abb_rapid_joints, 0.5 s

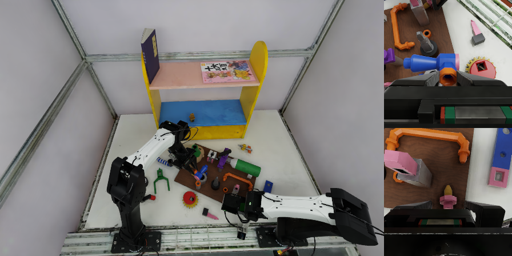R joints 70 74 35 -51 23 -92, 123 -162 37, 37 -13 -92, -33 -94 0, 55. L joints -29 108 93 -80 36 -75, 243 55 163, -32 -48 -82, -75 65 -8, 22. Camera -118 62 877, 65 -1 -76, -3 -100 -2
T_ROB_R: MoveAbsJ [70.0,73.7,35.4,-51.2,22.7,-91.6], vmax, fine, tool0;
T_ROB_R: g_MoveTo 55.3;
T_ROB_L: MoveAbsJ [-28.8,107.6,93.4,-80.3,36.0,-75.2], vmax, fine, tool0;
T_ROB_L: g_MoveTo 21.6;

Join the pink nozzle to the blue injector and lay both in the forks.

T_ROB_R: MoveAbsJ [69.7,73.6,36.3,-52.2,23.0,-91.1], vmax, fine, tool0;
T_ROB_R: g_MoveTo 15.5;
T_ROB_L: g_MoveTo 10.7;
